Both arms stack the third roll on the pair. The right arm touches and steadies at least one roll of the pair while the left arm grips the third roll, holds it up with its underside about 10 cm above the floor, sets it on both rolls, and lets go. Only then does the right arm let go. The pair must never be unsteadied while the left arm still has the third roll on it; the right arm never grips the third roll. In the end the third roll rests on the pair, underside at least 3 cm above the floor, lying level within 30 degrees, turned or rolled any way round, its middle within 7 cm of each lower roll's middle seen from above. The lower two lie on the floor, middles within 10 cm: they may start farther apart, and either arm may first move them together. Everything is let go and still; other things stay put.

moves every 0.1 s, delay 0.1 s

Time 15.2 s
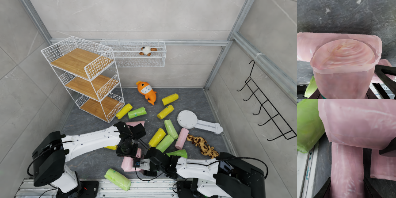C550 R489697287433573510501488599043 L474687299502599487599496484045

L498507502500500503500
L499504502
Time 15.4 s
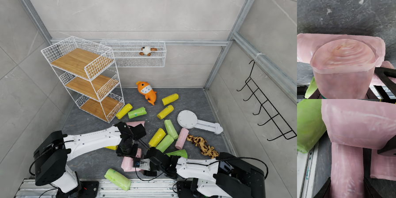C550 R489697287433573510501488599043 L473688299500599487599498484045

L499502502
L499502501
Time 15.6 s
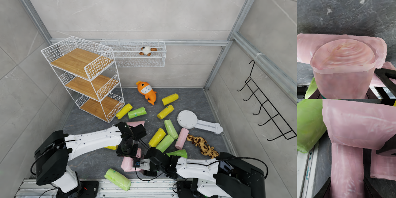C550 R489697287433573510501488599043 L473688299500599486599498484045

L500502501
L500501501
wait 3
L499501501500500501525
L500500501501500501525
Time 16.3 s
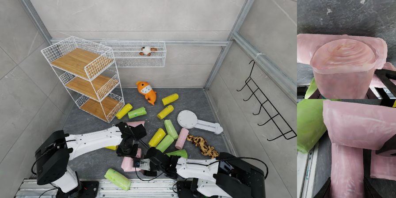C550 R489697287433573510501488599043 L473689299499599486599499484050

L500499500500500500515
L502496500
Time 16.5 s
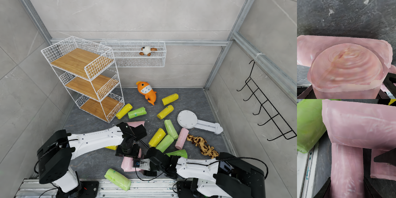C550 R489697287433573510501488599043 L472690300497599487599501484069

L502495499
L502496499
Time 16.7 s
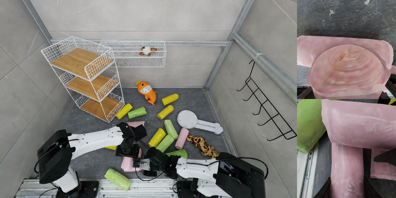C550 R489697287433573510501488599043 L472690300497599487599501484069

L503484501
L503472502
L500455505
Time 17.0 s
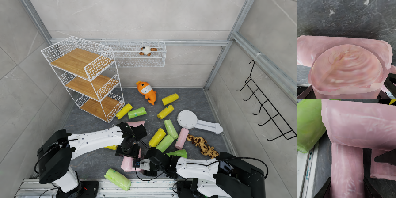C550 R489697287433573510501488599043 L473689300497599487599501484069

L495445504
R500499500500500500525 L482449503498500500519
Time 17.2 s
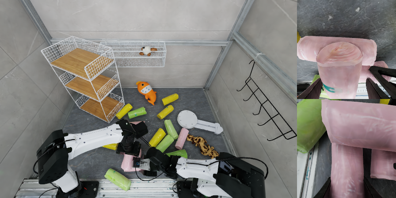C550 R489697287433573510501488599043 L475682302499599489599499484069

R500499500500500500525 L470457503498501501519
R500497500500500500514 L470472499497501503510
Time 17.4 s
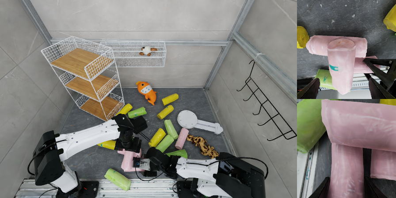C550 R489697287433573510501488599059 L474674304501599490599497485082

R500494500 L478480498497502503500
R503485501 L489487497498503502500
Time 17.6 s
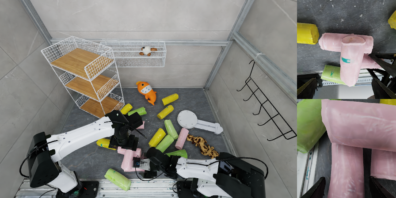C550 R489697287433574509501488599066 L470670304500599488599498485087

R505476501 L493491498
R507459500 L494494499
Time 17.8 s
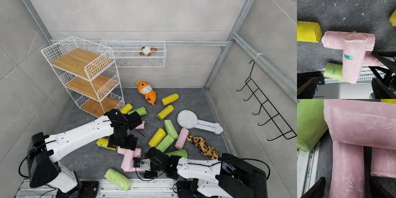C550 R490696287433574509501488599066 L469669304499599488599499484087

R509446499 L495495500
R511449492499500499522 L496495501
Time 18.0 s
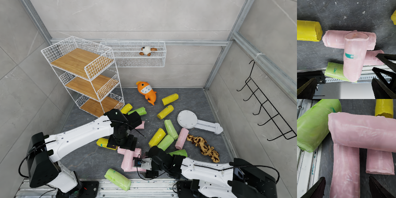C550 R491689287432572510501487599066 L468669303498599487599499484087

R515460484498499497522 L496495501
R517481483497500494512 L497495501
